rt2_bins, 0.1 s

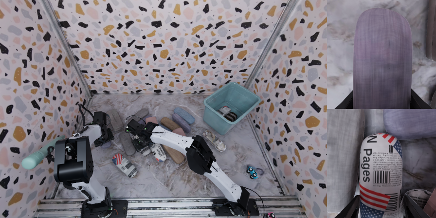R 313 156 37, 27 19 -94, 58 -82 1, 65. L 341 376 33, 28 19 -94, 49 -87 -3, 63. Camera -130 58 878, 64 -3 -77, -2 -100 2

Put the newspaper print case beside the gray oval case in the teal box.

0 129 129 123 128 128 128 84 128 128 128 128 128 128 194
